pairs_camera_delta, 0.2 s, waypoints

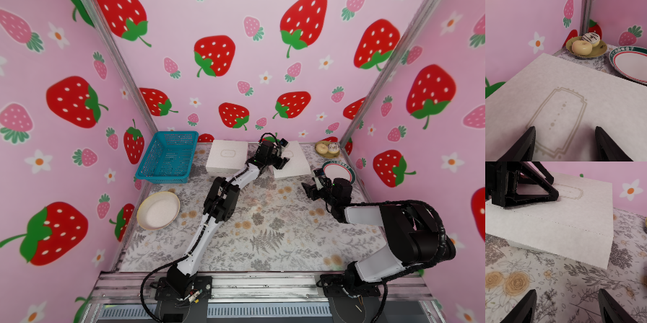R 327 102 850, -34 -38 86, 91 -37 19, 63. L 219 -28 927, 75 -17 64, 59 63 -51, 61. Camera 798, 0 -64 -77

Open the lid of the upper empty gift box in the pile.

R: position x=-9 y=-4 z=+0 rotation rx=+12.1 ry=+2.2 rz=-12.8 grip=-5 | L: position x=+0 y=+7 z=+5 rotation rx=-1.0 ry=-0.8 rz=+0.7 grip=+1
